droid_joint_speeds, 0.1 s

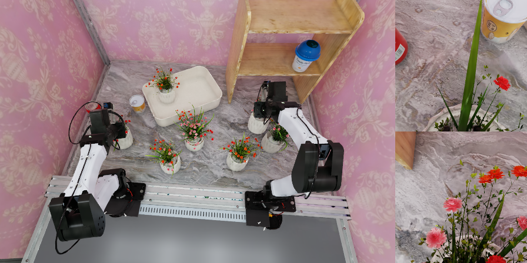R joints 6 81 56 -28 -1 0, 370 -262 138, 59 7 -81, 12 -99 0, 19. L joints 12 45 26 -27 0 0, 246 356 106, 67 13 -73, 20 -98 0, 18. Camera -193 -15 902, 49 2 -87, 7 -100 1

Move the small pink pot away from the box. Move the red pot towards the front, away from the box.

[-0.01, 0.04, -0.19, 0.42, 0.00, 0.02, 1.00, -0.03, 0.00, 0.00, 0.00, -0.02, -0.02, 1.00]
